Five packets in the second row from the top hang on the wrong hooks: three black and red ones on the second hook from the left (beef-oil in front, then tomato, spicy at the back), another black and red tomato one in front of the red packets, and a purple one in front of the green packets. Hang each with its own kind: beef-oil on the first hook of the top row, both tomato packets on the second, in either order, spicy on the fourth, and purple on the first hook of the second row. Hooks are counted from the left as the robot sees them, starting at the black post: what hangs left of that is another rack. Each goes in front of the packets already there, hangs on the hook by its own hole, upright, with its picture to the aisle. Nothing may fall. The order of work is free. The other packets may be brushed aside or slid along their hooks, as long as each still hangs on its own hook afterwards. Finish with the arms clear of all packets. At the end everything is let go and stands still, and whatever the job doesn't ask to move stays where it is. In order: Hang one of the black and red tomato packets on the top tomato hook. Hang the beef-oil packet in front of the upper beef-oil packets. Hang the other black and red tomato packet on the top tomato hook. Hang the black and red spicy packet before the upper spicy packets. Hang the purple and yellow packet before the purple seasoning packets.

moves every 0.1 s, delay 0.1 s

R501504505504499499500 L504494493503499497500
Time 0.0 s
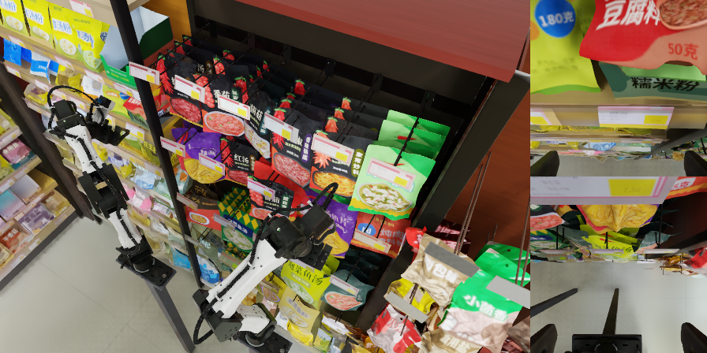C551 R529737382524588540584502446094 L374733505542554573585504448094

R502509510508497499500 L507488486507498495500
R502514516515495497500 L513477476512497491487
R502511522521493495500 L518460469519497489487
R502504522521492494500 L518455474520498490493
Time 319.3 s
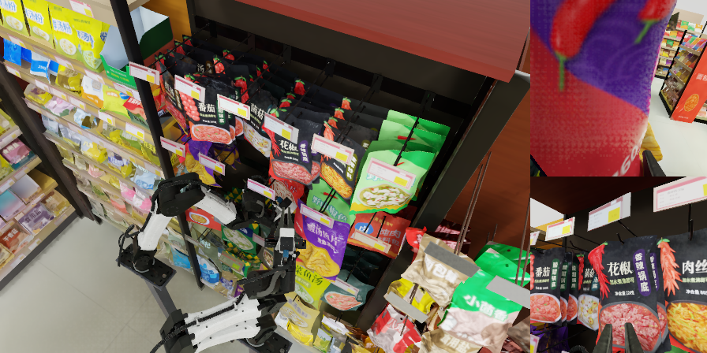C551 R515700393506446584600500493010 L533769411586502448450480416032

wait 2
L500504499
L500508499
L499514498499500501490
L498522497498499502490
L496529495496498504490
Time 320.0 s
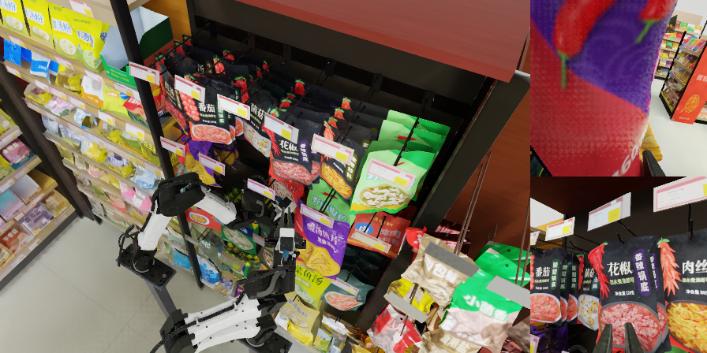C551 R515700393506446584600500493010 L533767411586500448449482416032

L494537494495496507490
L490544489492495511490
L488547486490495514490
L486543484489494514490
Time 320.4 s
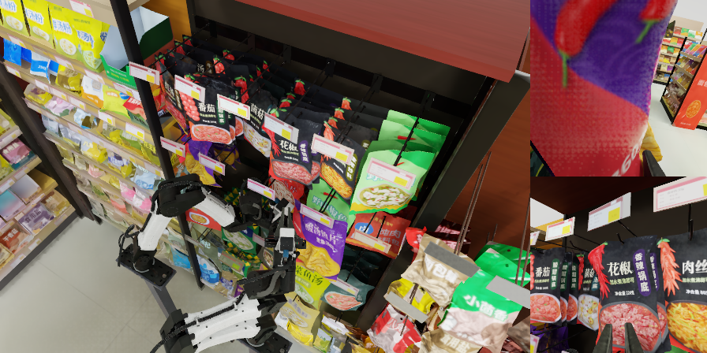C551 R515700393506446584600500493010 L531770409587499451452477415032

L484536485489493513490
L481527485491493511490
L478517485492493509490
L474505483495493506490
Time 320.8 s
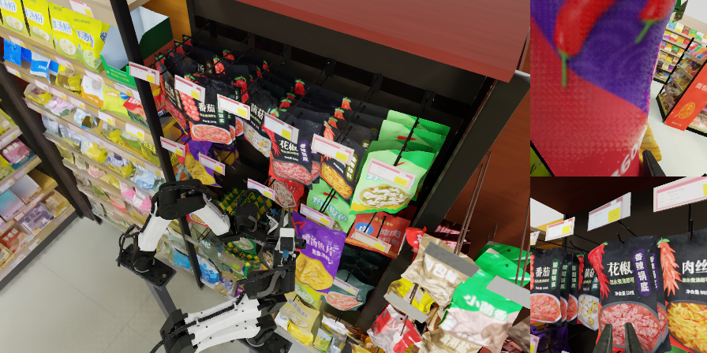C551 R515700393506446584600500493010 L526779403589506455460463416032

L471499482496493503490
L467498481498494502490
L464501481500494503490
L460500493500496503490
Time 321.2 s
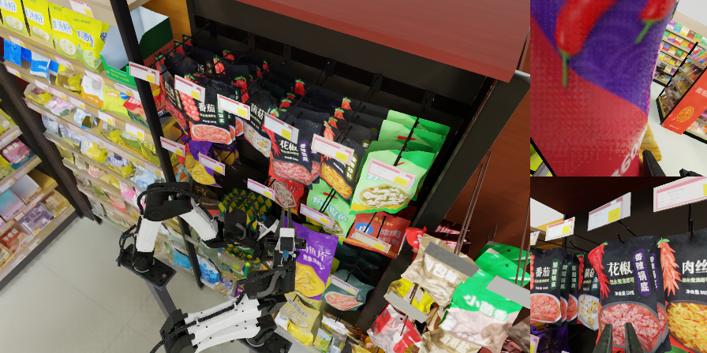C551 R515700393506446584600500493010 L516775396591507458464461415032

L459496504499497503490
L471500508499498503490
L472501515498499504490
L470506518497500506490
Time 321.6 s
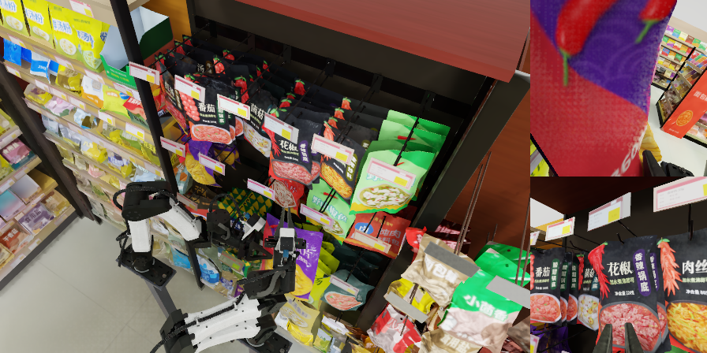C551 R515700393506446584600500493010 L507766397592501461464463414032

L468512517497502508490
L465509515497504509490
L464507512496505509490
L465512509496506511490
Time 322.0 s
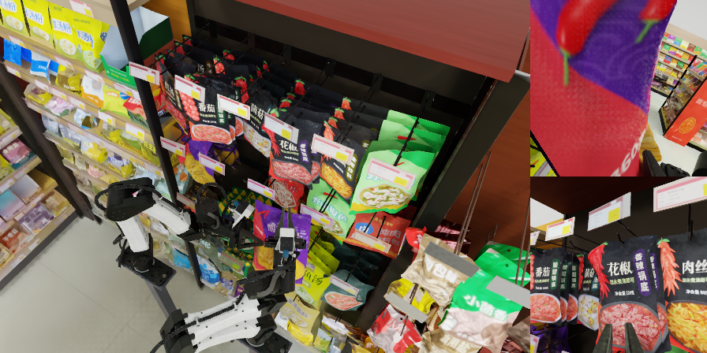C551 R515700393506446584600500493010 L499759406593499463465463414032

L465512509495506512490
L465515508495506514490
L469521506494505516490
L469520506494505517490
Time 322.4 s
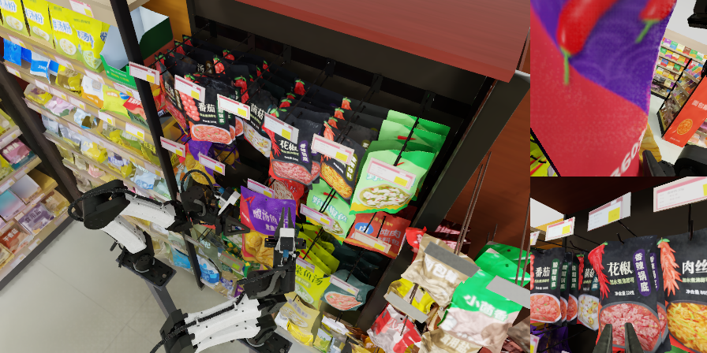C551 R515700393506446584600500493010 L489750412593496463464465414032

L469521506493505518490
L469521509492504520490
L470517509493504519490
R497503501498499501500 L473514508493504519490
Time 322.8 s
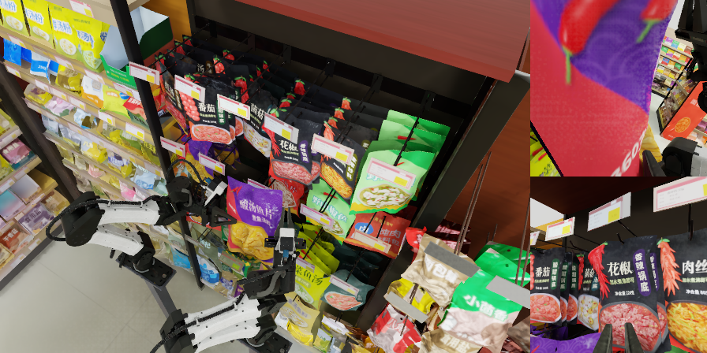C551 R515700393506446584600500493010 L479746416593501464467461414032

R495506503496497502500 L476511507493504518490
R487515507490493504509 L477511507492503518490
R480523511484489505509 L478512507490503518490
R474529513480486507513 L479513508489503518490
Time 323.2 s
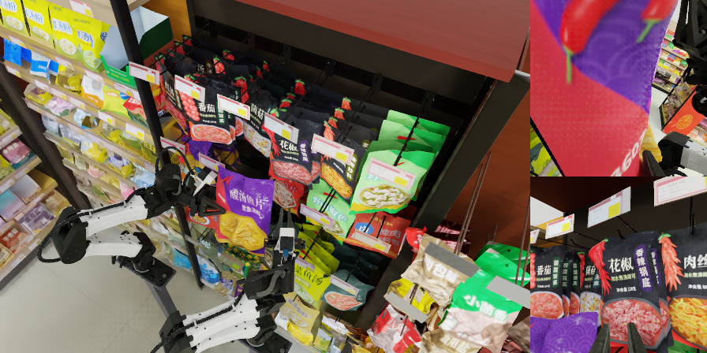C551 R512703394505451587600504497018 L472739421594506467472460413032

R473532513478484508508 L480512509488503517490
R473533511478484508512 L480511508486503517490
R473533509478483508508 L480510507485504516490
R471534507478483508512 L481510506484504515490
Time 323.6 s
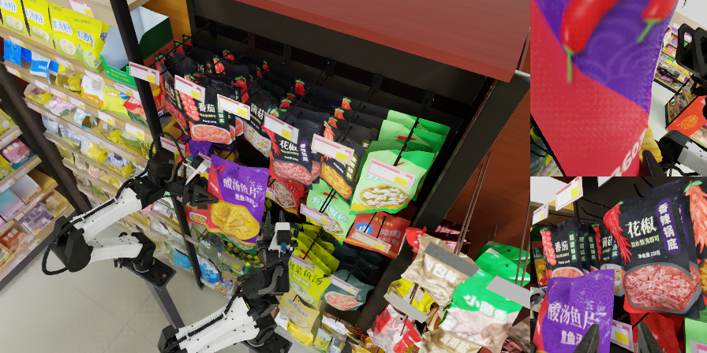C551 R506713397496469595598515509034 L466733428595513473480458411032

R470533505478482508508 L483511506482504514490
R468533501479481508512 L483513505480504513490
R469534499480481508508 L483511504478504512490
R468535496481480508512 L485510501478504510490
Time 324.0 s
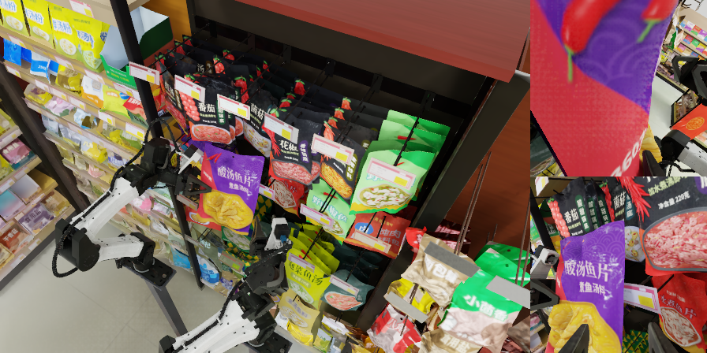C551 R499723399483487598594529520049 L461729434596520478489455411032

R467532494483480508509 L487510496478505508490
R473521493489484505505 L491513491479507505490
R475517492491485504508 L495514488480508503490
R478514492493486504508 L498514488480509502490
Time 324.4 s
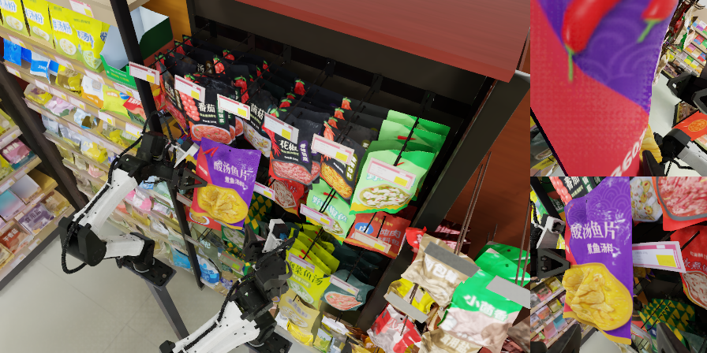C551 R494732399472499596587543526061 L458729436595525481495452412032

R478511492494486503505 L499512488481509501490
R480509493496487503500 L499510489481508501490
R483505494497489502500 L499509489482508500490
R485503494498490502505 L499507489483507500490
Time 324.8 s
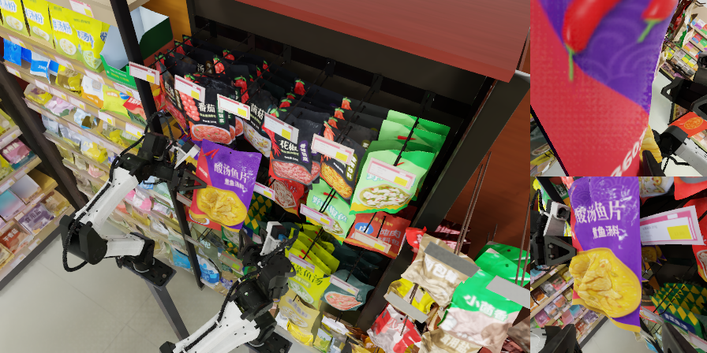C551 R490737398464504593582549529065 L458731436594525478494448415032

R486502494499490502505 L498504489486506499490
R486501494499490502500 L498501488489505499490
R486501494500490502500 L498499489491504499490
R486501495499490502500 L498500492493503499490
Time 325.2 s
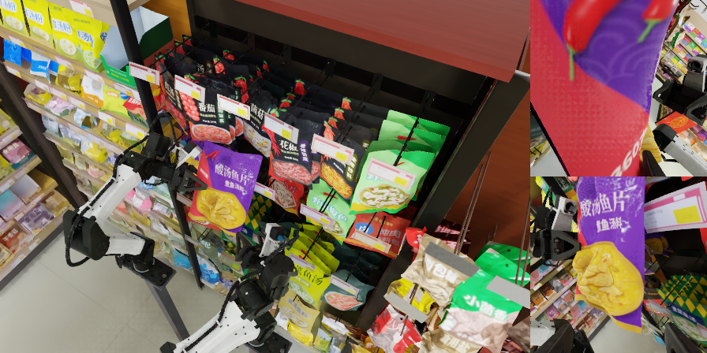C551 R488739397460505592579553531070 L458731435593523472491442419032

R488499495500491501500 L499500495496502500490
R490498496501492500500 L500501498
R491495496502493499500
R491493496503494498500
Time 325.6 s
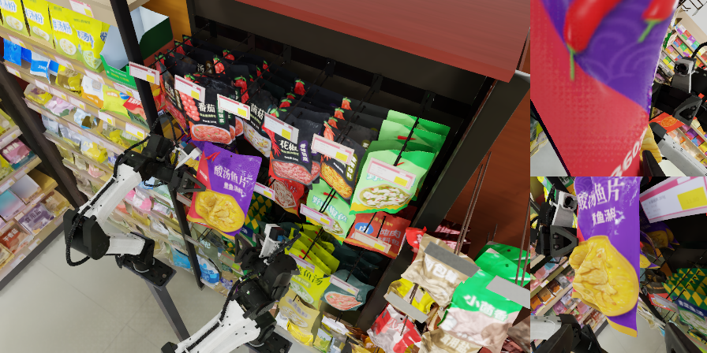C551 R487741397458507590577555532070 L458732433593522470489439422032

R492493496503494498500
R492492496503494498500
R493493497503495499500
R495495498502497499500
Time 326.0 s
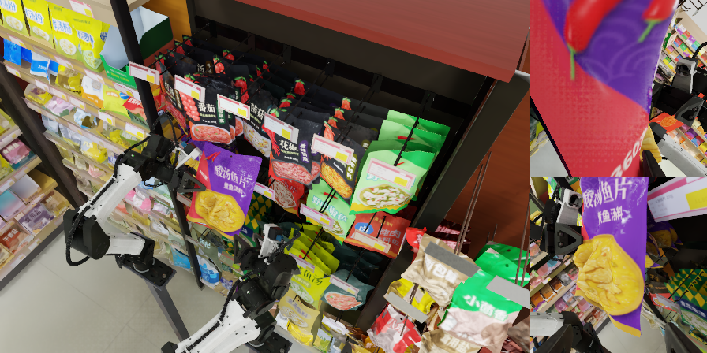C551 R486740396455506589576554535070 L458732433593522470489439422032

R497497499
R499498499
R500498500
R501498500
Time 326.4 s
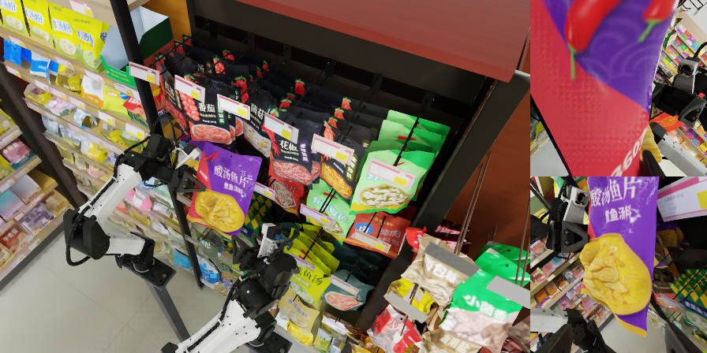C551 R485740396453505588575554537070 L458732433593522470489439422032

hold
hold
hold
R499502506499496500500
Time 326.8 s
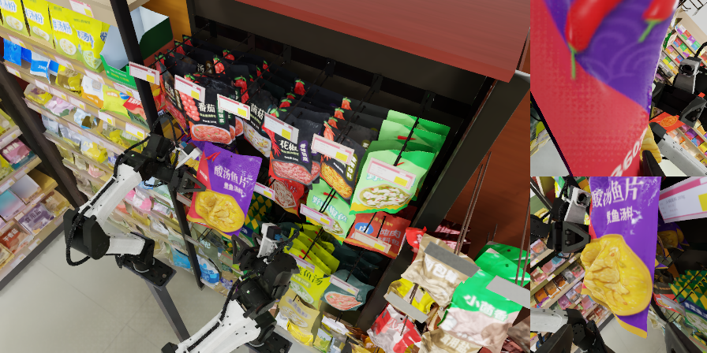C551 R485739396453505588576553538070 L458732433593522470489438422032

R498505512498492500500
R499510521497489502509
R504516529497490503509
R507519531498493503509
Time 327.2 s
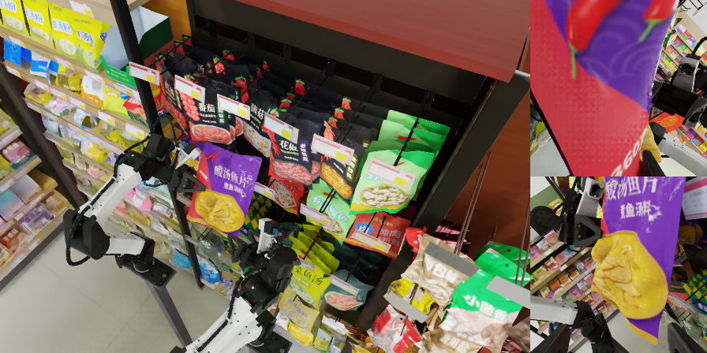C551 R482739399439505579568554549078 L458731433593522470489439422031

R507519531499496503505
R504512528501497502500
R499507525502497501500
R496503523502497501500
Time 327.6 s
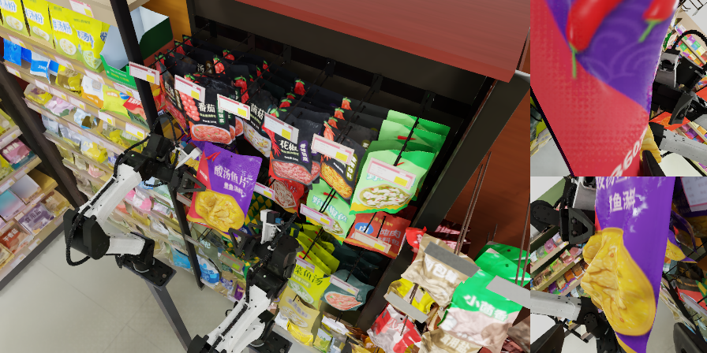C551 R481743406431503572561557555083 L458731433593522470489439422031

R494502522503498502500
R494503520503498503500
R494504519503498505500
R495503518504498506500
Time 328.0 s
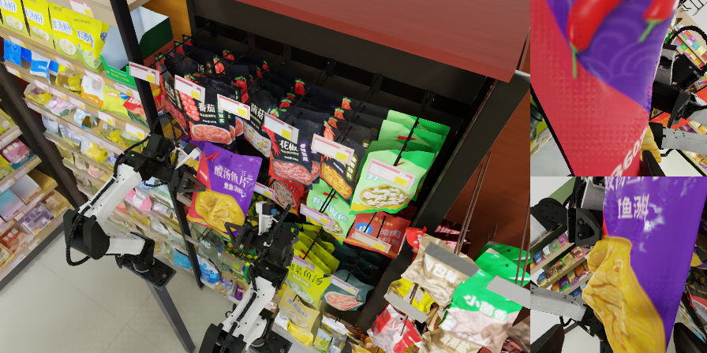C551 R477742411425500566554556563083 L458732434593522470489439422031

R494501516504498506500
R497500512504500505500
R497498510504501504500
R497498509504501504500
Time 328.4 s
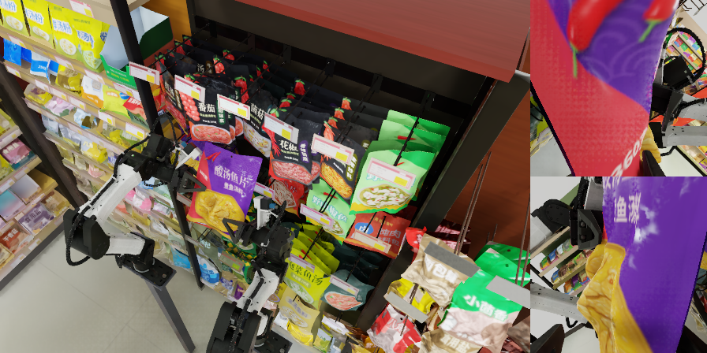C551 R474741414420494559547556568083 L458732434593522470489439422031

R496502510503500505500
R497504511501501506500
R497503511501501506500
R498502508501502506500
